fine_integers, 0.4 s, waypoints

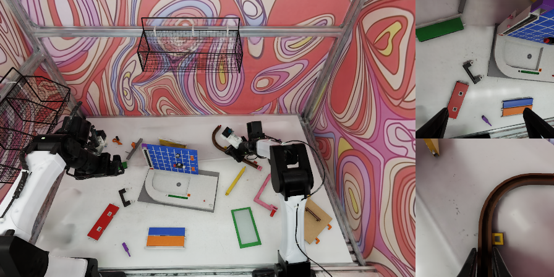R 513 -158 16, 40 60 -69, 83 -55 1, 15. L 288 262 210, 26 -19 -95, -1 -98 19, 86. Camera -120 -59 872, 64 -1 -77, -1 -100 0
51293,-15850,1566,-22837,-12274,-9833,1549,28755,26201,21002,29219,205,3945,8580

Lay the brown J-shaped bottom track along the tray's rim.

51066,-15976,4789,-22793,-12319,-9856,0,28733,26186,20995,29211,203,3934,8580
